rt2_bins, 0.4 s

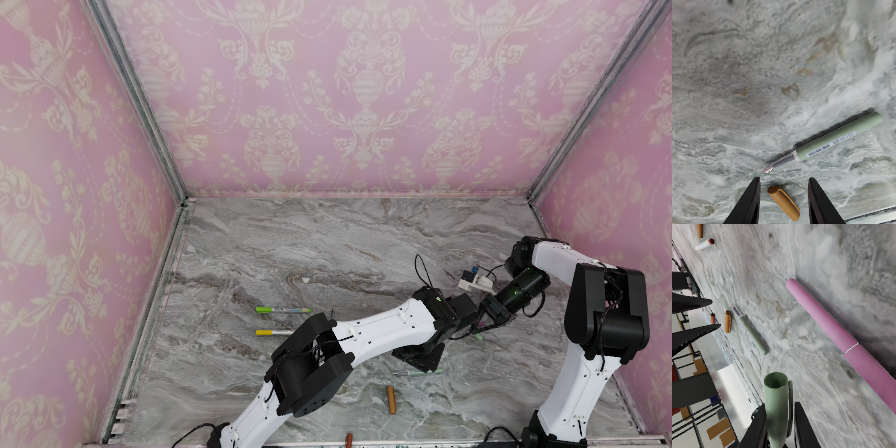R 257 -241 66, -37 65 -66, 34 -57 -75, 17. L 192 -76 58, 3 1 -100, -49 -87 -3, 32. Camera -93 111 891, 63 -3 -78, -2 -100 2

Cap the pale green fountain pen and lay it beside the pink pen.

0 128 128 128 128 128 128 227 124 118 128 129 127 126 167
